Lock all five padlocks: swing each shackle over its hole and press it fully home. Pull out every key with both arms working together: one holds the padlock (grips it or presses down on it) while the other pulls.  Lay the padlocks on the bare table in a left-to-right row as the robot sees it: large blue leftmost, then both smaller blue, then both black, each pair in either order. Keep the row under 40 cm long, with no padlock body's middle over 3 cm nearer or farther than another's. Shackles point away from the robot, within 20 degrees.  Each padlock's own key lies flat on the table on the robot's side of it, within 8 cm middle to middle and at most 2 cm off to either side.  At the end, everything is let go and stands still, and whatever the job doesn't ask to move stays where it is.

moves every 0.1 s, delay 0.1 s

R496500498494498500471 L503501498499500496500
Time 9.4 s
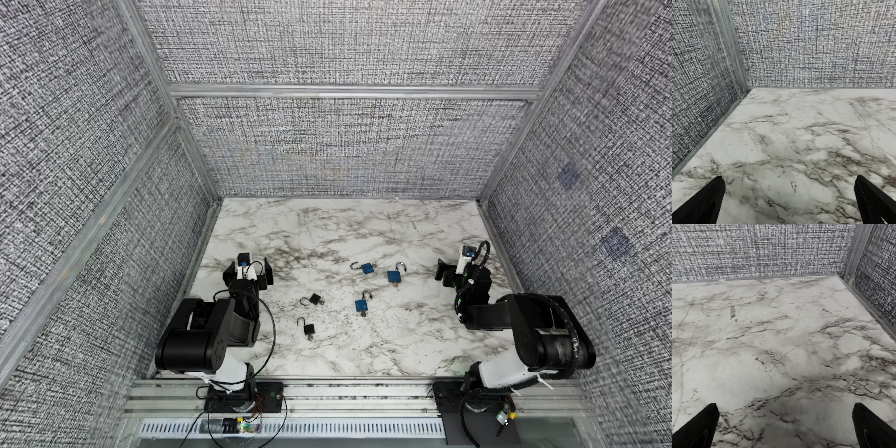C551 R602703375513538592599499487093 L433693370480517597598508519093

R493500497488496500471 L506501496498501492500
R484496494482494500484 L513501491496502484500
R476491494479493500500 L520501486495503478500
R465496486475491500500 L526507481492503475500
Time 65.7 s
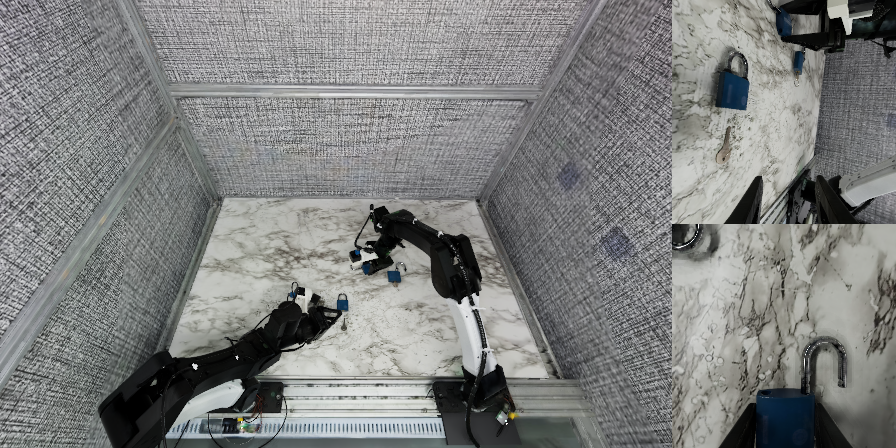C551 R531721377462591484463501593038 L503701327580541544540409513037

R500462495499502501490 L507485512502512493500
R499454493500503503490 L510478513504514491500
R499452481501505506490 L512474515506515490500
R497447472502507510490 L511475515506516490500
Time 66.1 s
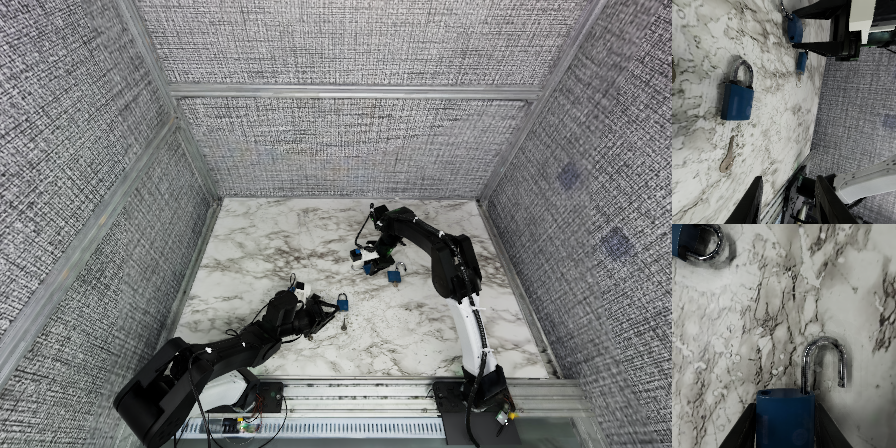C551 R532718374463591480463505593038 L502701332583540538537408516037

R496451463502508512490 L510477514506515491500
R491458464504509513490 L510477513506515492500
R489469476505507512490 L509480508506513493500
R487473476505507512490 L508482508505513493500
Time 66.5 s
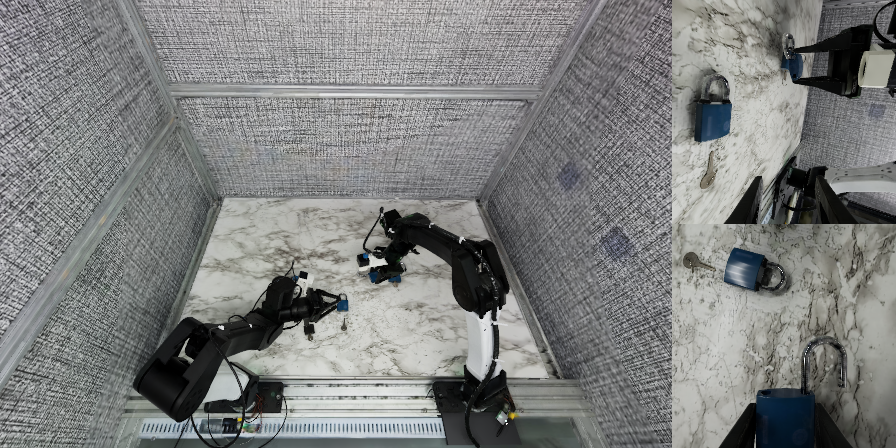C551 R535709360457588481471507595038 L504698337589534530531406513037

R485474475505507513490 L506485508504513494500
R487475479505506512490 L505486508504511495500
R486471479505507513490 L505486508505510495500
R486472482505507514490 L504489505503509496500
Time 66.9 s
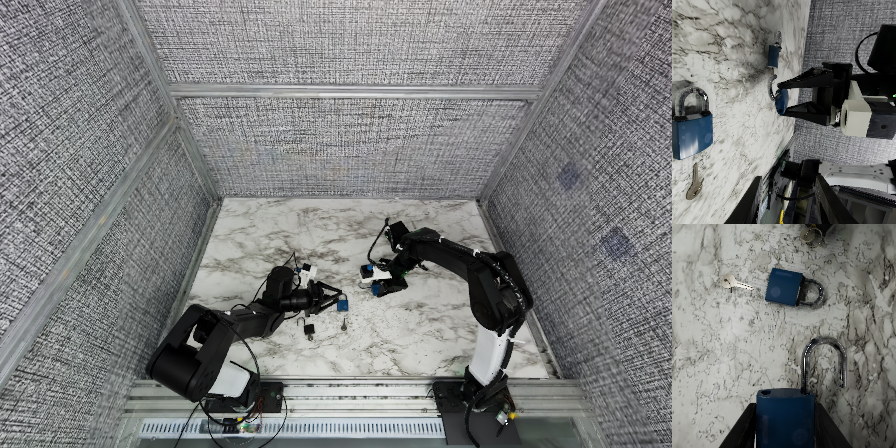C551 R535708349451585482476506597038 L505695340593529522527404510037

R488476486505506512490 L503492504503507497500
R487476490504505511490 L505492505503505497500
R486477495505505511490 L508495504503504498500
R487479498505503510490 L514497506503504499500
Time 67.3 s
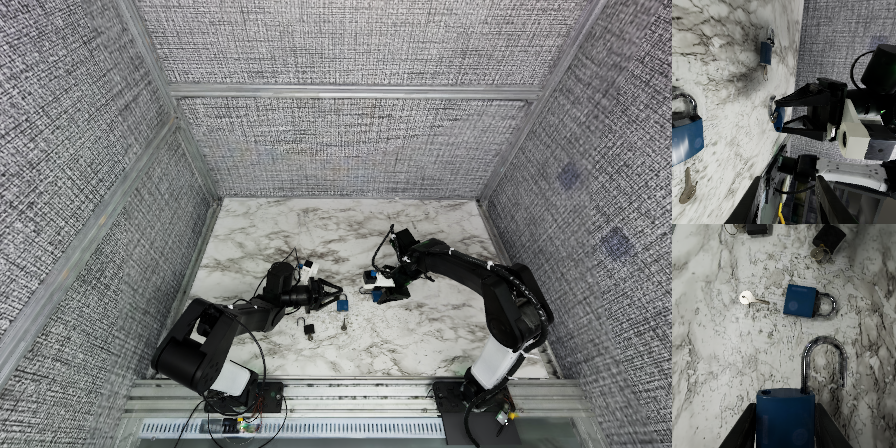C551 R534706343445583486482505598038 L505694342594527519526404509037

R489480500505502508490 L518496506503503499500
R488480505505501508490 L517495506504502498500
R489481505505500507490 L515495506503501498500
R490481504505500506490 L512496508503500499500
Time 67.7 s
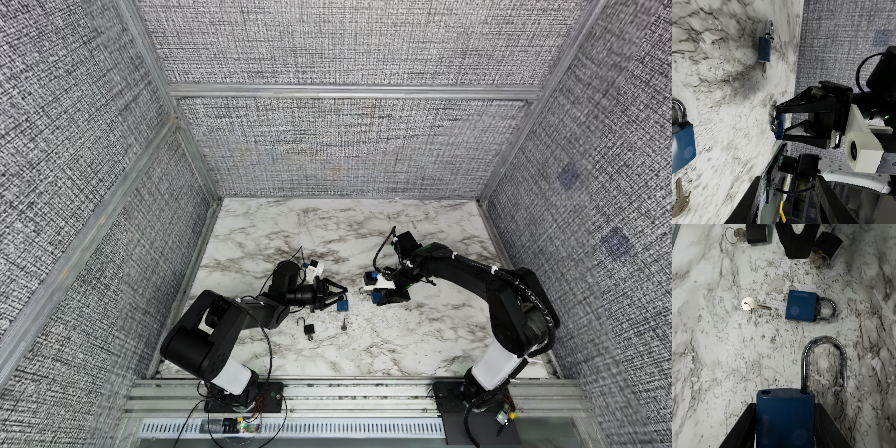C551 R534705342443581487484504599038 L509695342595527516526404509037

R490482503505500506490 L513495508503500499500
R490482503505500506490 L513495508503500499500
R490482503505499506490 L510495507503499499500
R491481504505499506490 L510496507503499499500
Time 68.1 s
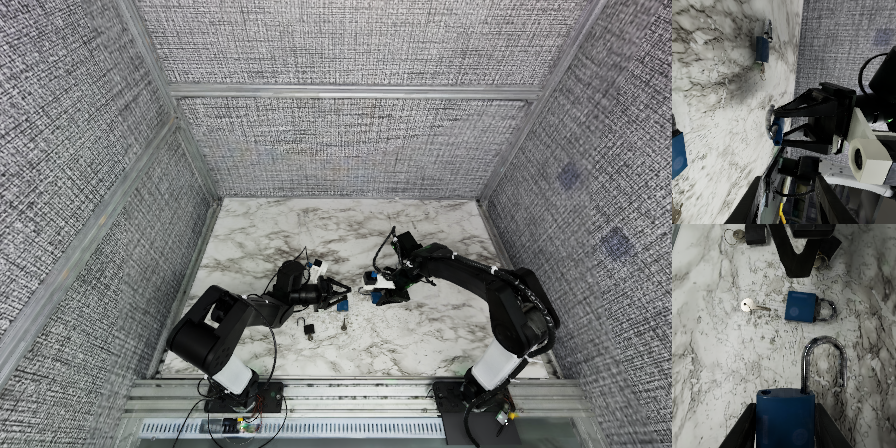C551 R534705342443581488485505599038 L512696343595527516526404508037

R491481504505499506490 L511496507503499499500
R491481504505499506490 L510496506
R491481504505499506490 L507495506
R491481504505499506490 L505494506503500499500
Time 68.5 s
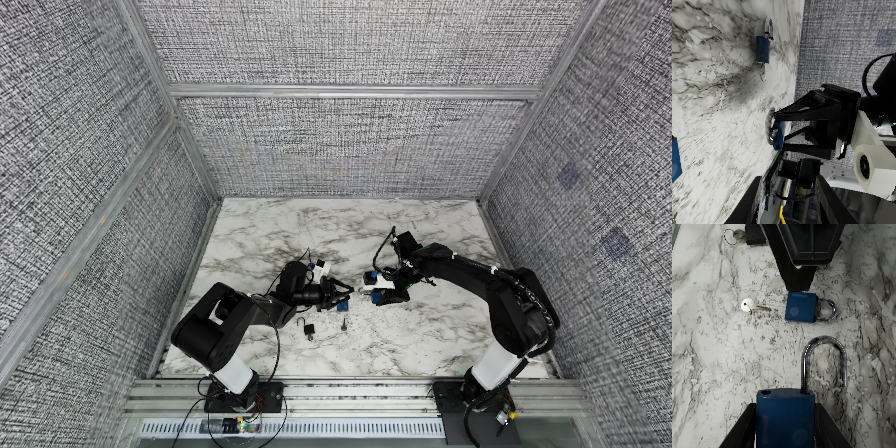C551 R534705342443581488485504599038 L514696343595527516526404509037

R491482504505499506490 L504494506503500499500
R492487504504499504490 L504494506
R495492503502500503490 L504495505
R496496503 L504495505
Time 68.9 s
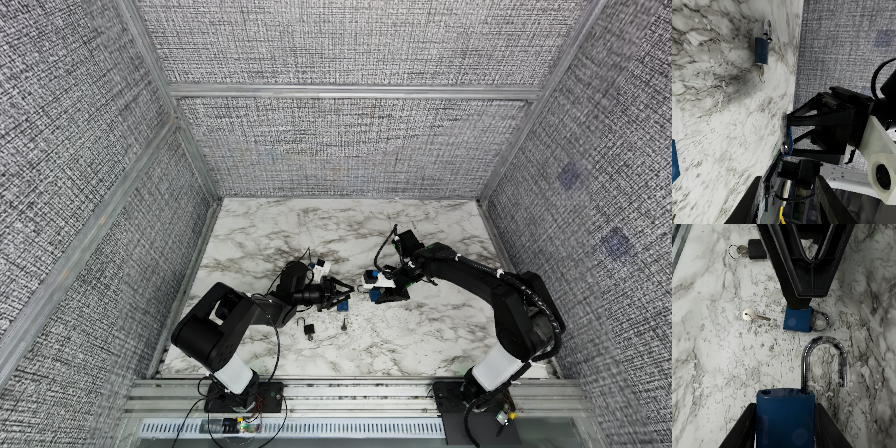C551 R532702342440579489484501599038 L514696343595527517526404508037

R497496504 L504495505
R497496504 L504495505
R498496504 L504495505
R498497504 L504496504
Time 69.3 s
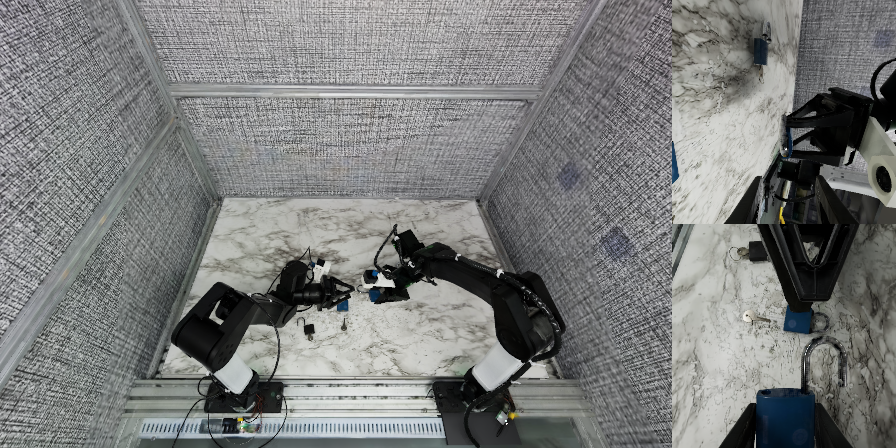C551 R532701342439579489484501599038 L514696344595526517525404508037

R498497504 L503497502
R498497504
R498497504
R498497504
R498497504
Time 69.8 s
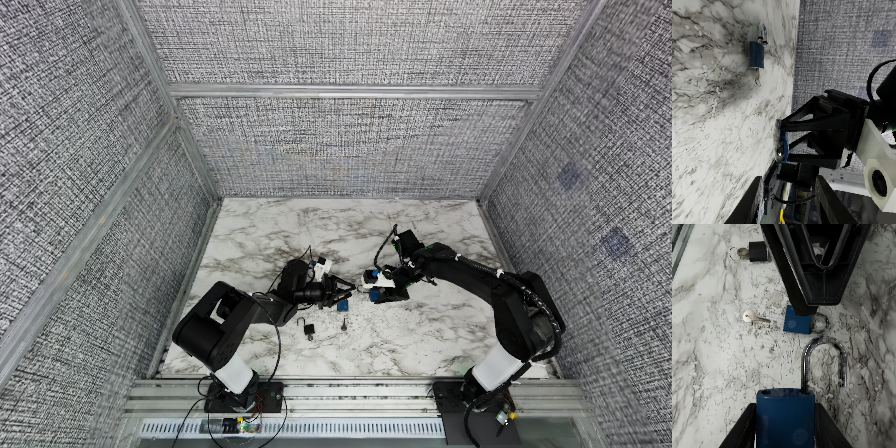C551 R532701342439579489484501599038 L515695344595526517525403507037

R498497503
R498497503
R499497503
R499497503
R499497502
R499497502
R499497502
R499497502
R499497502
R499497502
R499498502
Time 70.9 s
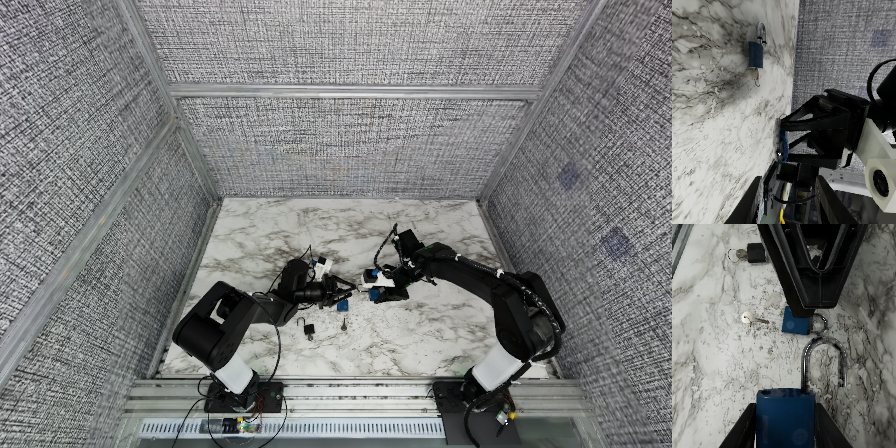C551 R531701342439578490484500599038 L515695344595526517525403506037

R499499501
hold
hold
L503502501
L506504502499500499500
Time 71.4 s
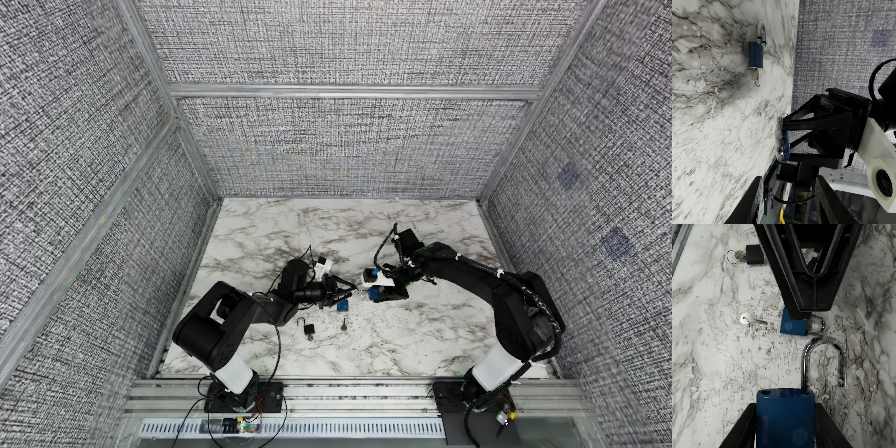C551 R531701343439578490484500599038 L515695344595526517525403506037

L512507504
L516508506
L515506507
L513504507
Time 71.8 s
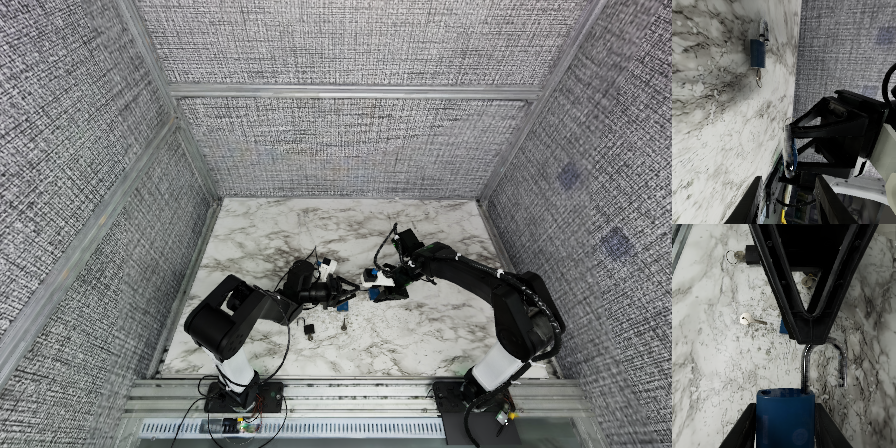C551 R531701343439578490484500599038 L519698345595526516525403506037

L507501505
L503500503
L500499502499499499462
L499499501498499499462
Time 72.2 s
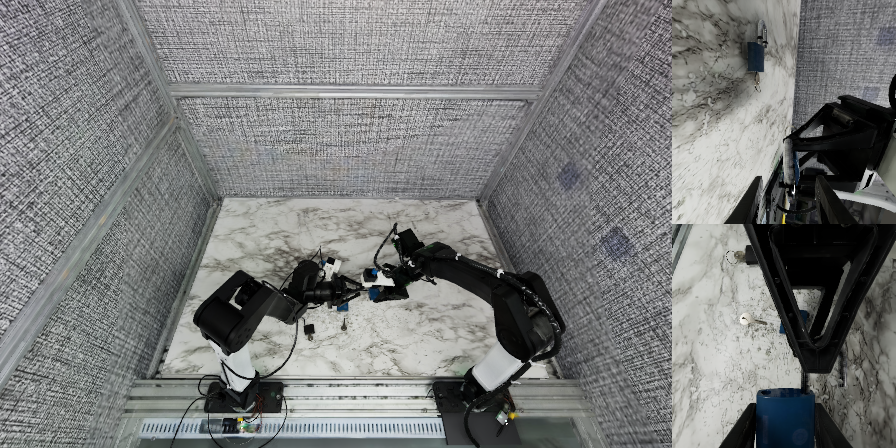C551 R531701343439578490484500599038 L522698346595525516525403505026

L499500501498500500484
L499502501497499500495
L499502501497499500495
L499502501497499500495
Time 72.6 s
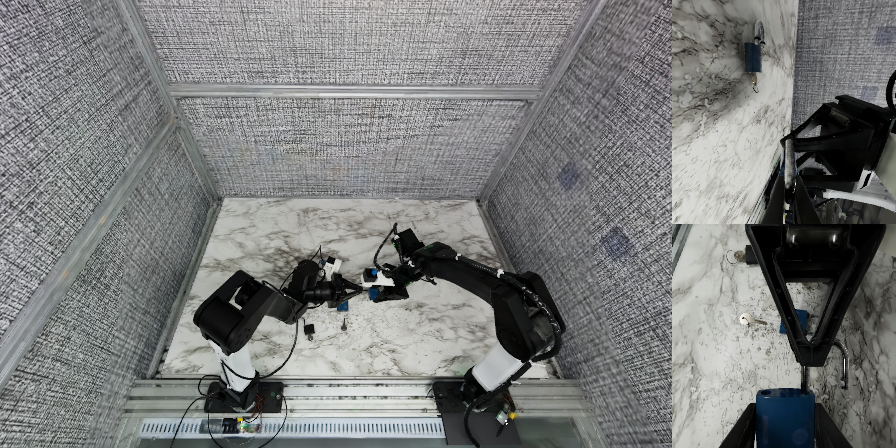C551 R531701343439578491484500599038 L522698347596525516524403505006

R500500500 L499502500515504503495
L499502501533508506495
R500500501 L499502501554513510495
L499502500569517512495
R500500502 L499502500578519514495
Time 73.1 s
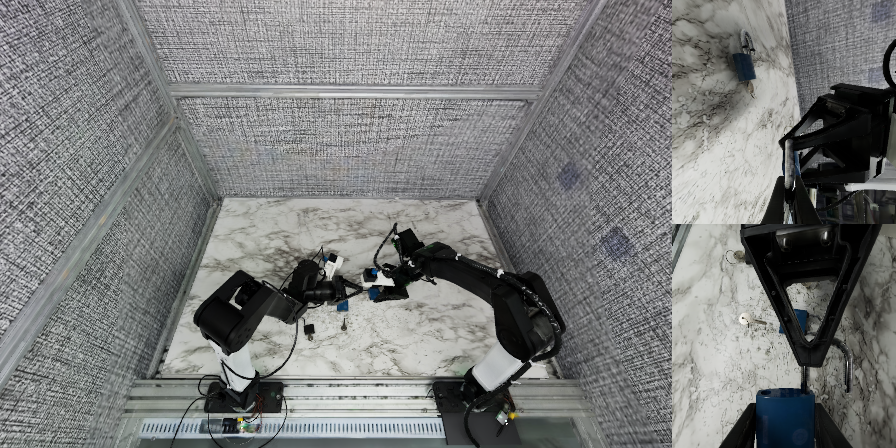C551 R531701343439578491485499599038 L522698347596525516528407476006

L498503500583520515495
R500500502 L499503499585521516495
L498504499586521516495
R500501502 L498504499587522517495
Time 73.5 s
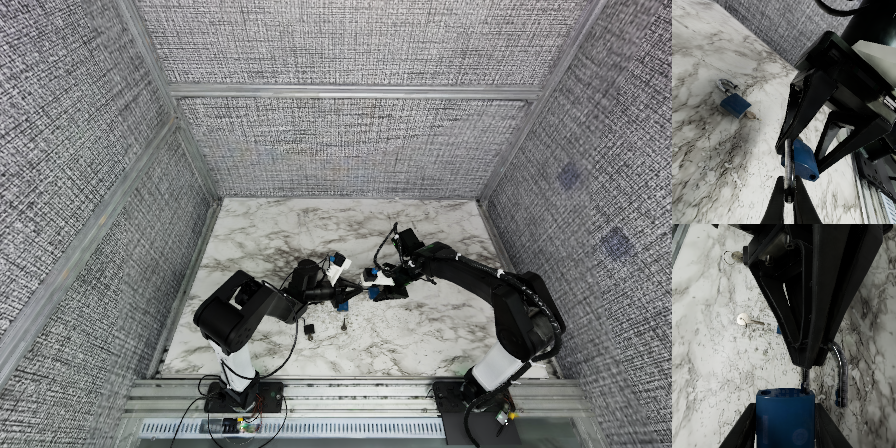C551 R531700343438578492485498599038 L522697347596524516526452416006

R500502502 L498505498588522517495
R500502502 L498506498588522517495
R500503502 L497507498590522518495
R501504501 L497507498590522518495
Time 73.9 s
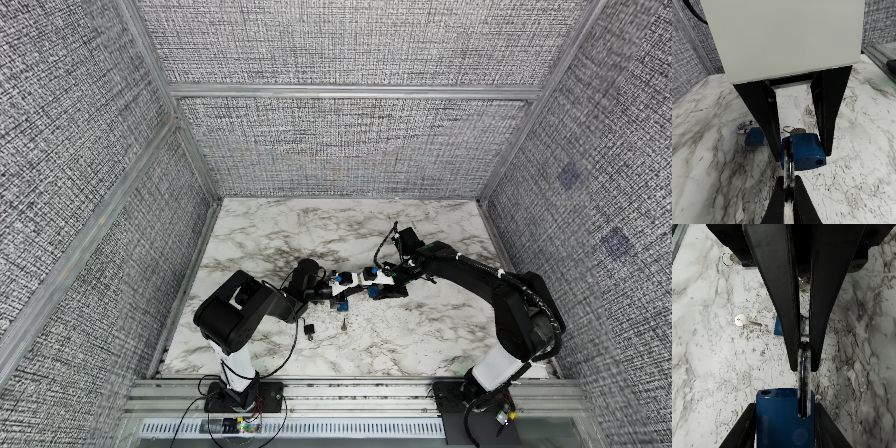C551 R531700344438578492484497599038 L523696347596523516509528404006

R501504501497500499490 L497508498591522518495
R501505501497500499490 L497508498586521517495
R501505501496501498490 L497508498581519517495
R496501499496499501490 L499508497558514513495
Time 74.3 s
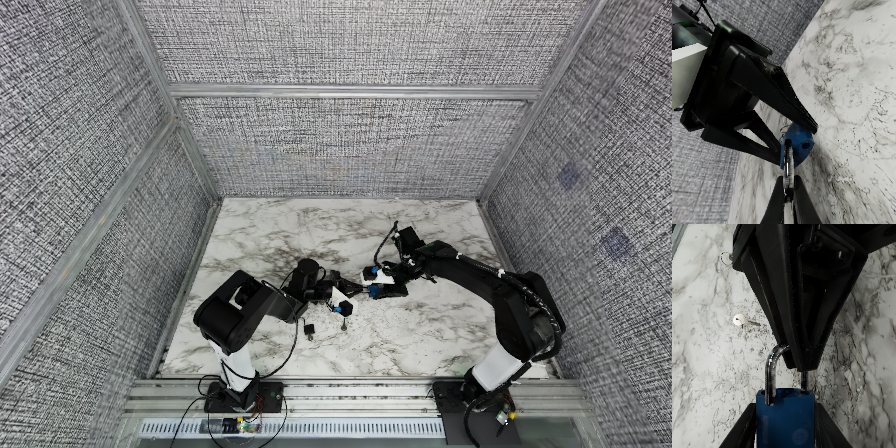C551 R531699345438578493483496599038 L523696346596523516487587453006

R492498498497498503490 L501508497536510509495
R483489495498495509490 L505508495518506506495
R474481493498493515490 L508509494508505504495
R465472491499490520490 L512509493503504503495
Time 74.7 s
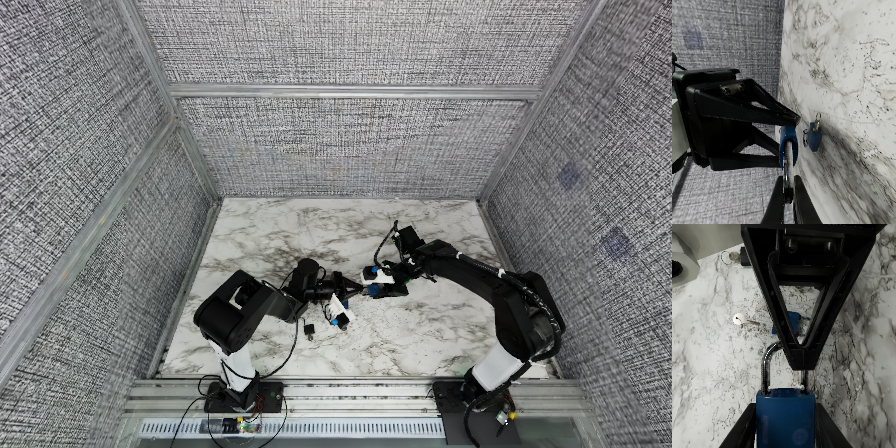C551 R531699345438578493483496598038 L523696346596524516478597492006

R456464489500487525490 L515509491500504503495
R452460488501485527490 L515508491499504502495
R450456488502484530490 L514508490498504502495
R450457488502484529490 L513508491498504502495
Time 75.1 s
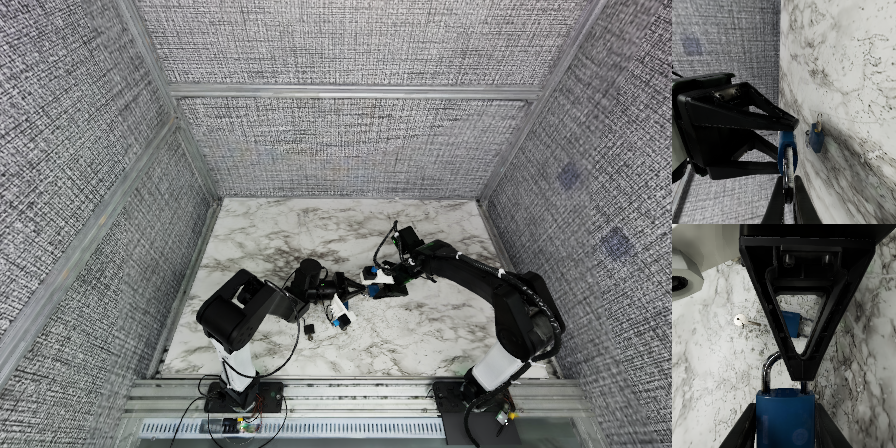C551 R531699345438578492483496599038 L524696346596524516477597496006

R450457488502484529490 L513507491498503502495
R450457488502484529490 L513507490498503502495
R450457488502484529490 L513507490497503502495
R456462489501486526490 L511507491497503502495
R461467490501488523490 L510507492498503502495
R472477493499491517490 L507508494497502502495
R483487495498494510490 L504508496497501502495
R484488495498495510490 L504508496497500502495
R494498497497498503490 L501508498497499502495
R505508499496501497490 L498508500497498502495
R506509500496502496490 L497508500497498502495
R511514501496503494490 L496508501497498502495
R516519502495505490490 L495508501497498503495
R515518501495504491490 L495508501497498503533
R515518500495504491490 L495508501497498502533
R514518500495504491490 L496508500496498502523
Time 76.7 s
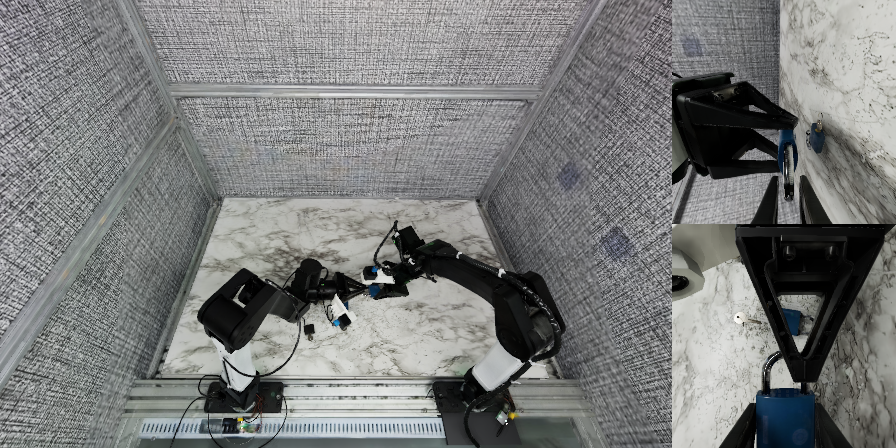C551 R532700344439579492484497599038 L524697347596524516477597497025

R512516501496503492490 L496508499496498502500
R511516501496503493490 L496508499496499502500
R510515501497502493490 L496508499496499502500
R509515502496506493490 L494507497496493502500
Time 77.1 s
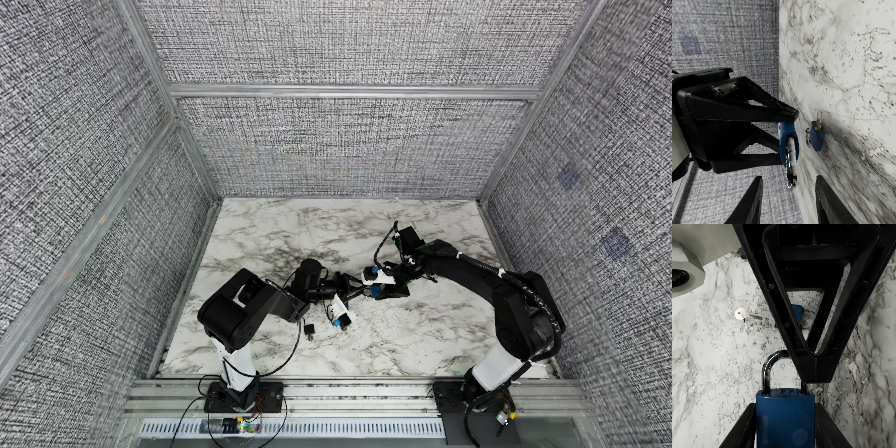C551 R532700344441580492485499599038 L524697347596524517476597497037

R509515502495510492490 L493506495495488502500
R507515502494518491490 L488505491495480502500
R506514503494523490490 L486499488496475500500
R505514502493527489490 L484492489498471499500
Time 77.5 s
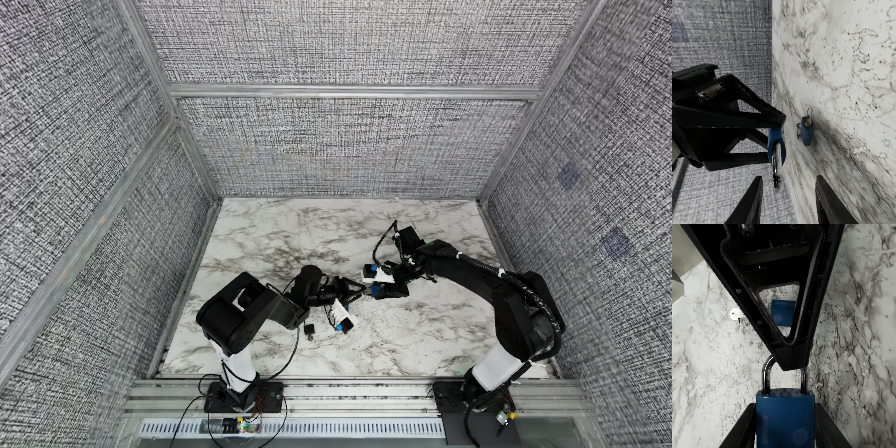C551 R533701345442582495494503600038 L523699345592527526474596492037

R504511503494529489490 L484491492498468498500
R504510506495531489490 L487492494498466498500
R504511507495532489490 L489495495498464498500
R504511508495532488490 L492498497498463498500
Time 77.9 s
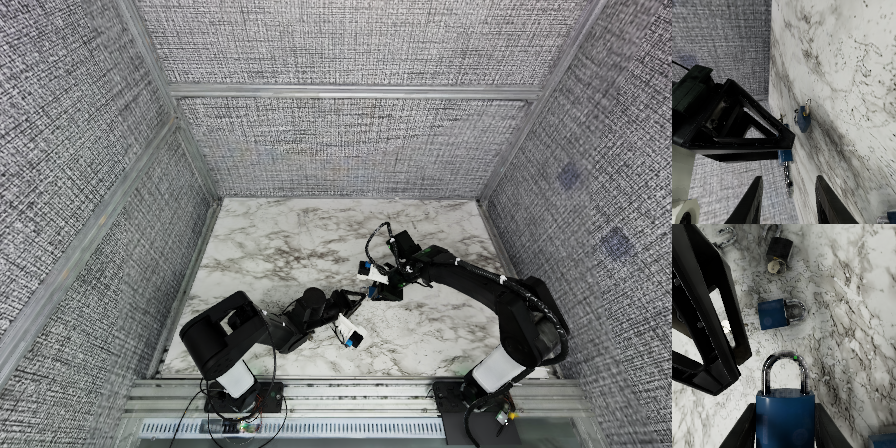C551 R531701344448585502518509598038 L523698338583528547475596487037

R504511509495533488490 L492500499498461498500
R504510509496533489490 L492500501498460497500
R503508512497533489490 L492501503498460498500
R502506514498533489490 L492503505498459498500
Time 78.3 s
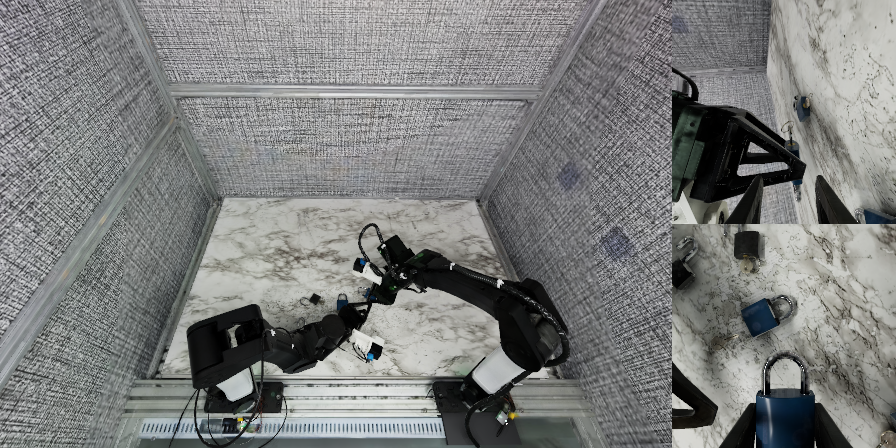C551 R529703343457590508544513589038 L527697332568527568479596482037

R501505516498533489490 L490505503498460499500
R501507515497533489490 L487507502499460501500
R503511512496534488490 L484508502499461502500
R504513509495533487490 L481507503499461502500
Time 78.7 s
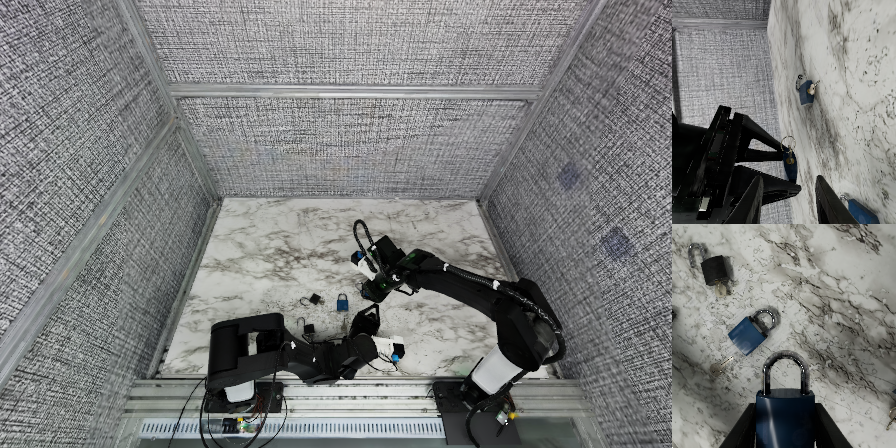C551 R526701345465592516568513573038 L532696330544526586488596476037

R506512510496533487490 L477509503499462503500
R508511511497533487490 L474511503500466505500
R509510511497533486490 L470512503501470507500
R510510509497533486490 L468512502502478509500
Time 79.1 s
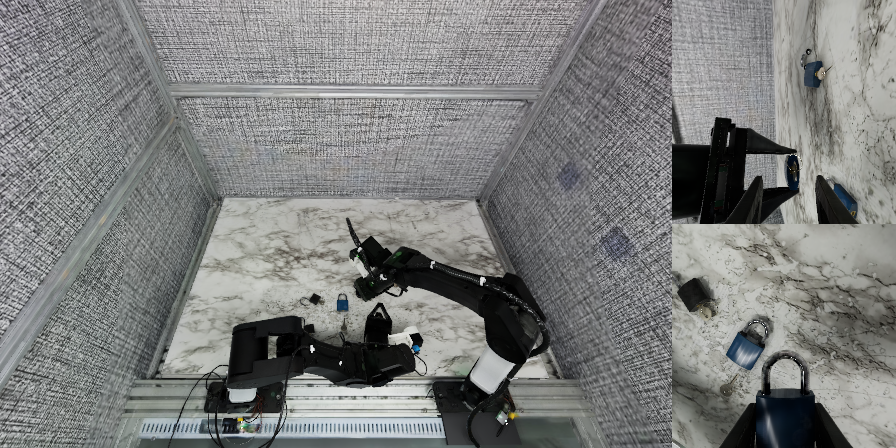C551 R523702346475595517585513550038 L534695330517528594500596471037

R511511509497532485490 L468509501502486509500
R514511507497532485490 L471506503503491508500
R516511507497532484490 L478504507503494507500
R517511506498526486490 L482503511504496506500
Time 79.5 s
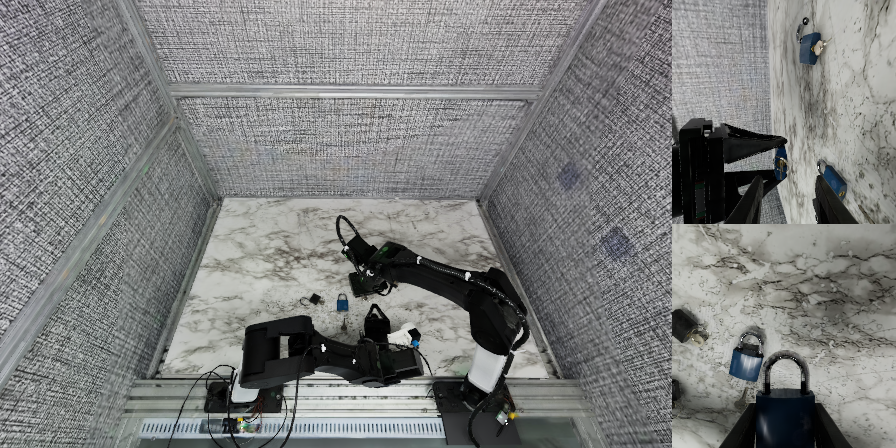C551 R521702347486598516597510524038 L531698331505530595501595470037

R518510506499520487490 L484503513504496505500
R519510505500515488490 L484504514503496506500
R517510505501511488490 L485504514503497506500
R515510506502508489490 L486505509503497506500
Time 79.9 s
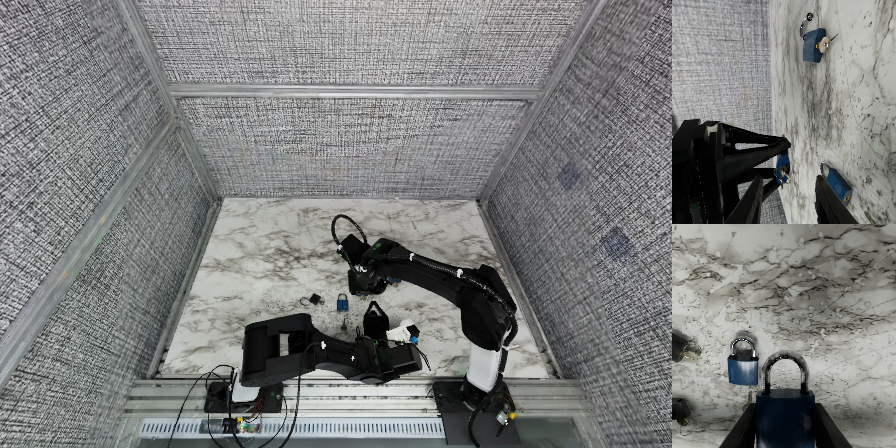C551 R521702347493599514600506506038 L530698334504529596502596471037

R514510507503505489490 L486507509502498506500
R514510507503503490490 L486507509502498506500
R513509507503502490490 L485508509501497506500
R513509508503502490490 L486508507501497506500
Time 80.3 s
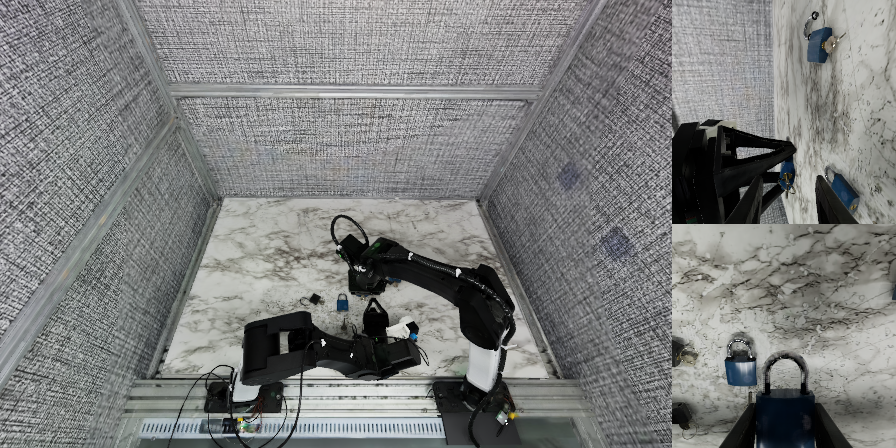C551 R522702347495599513600505501038 L530698336504527596502596472037

R513509508503501490490 L487507504501498506500
R513510508503501490490 L488507503500498506500
R513510507503501490490 L487507503500498506500
R513510508503501490490 L486508503500498506500
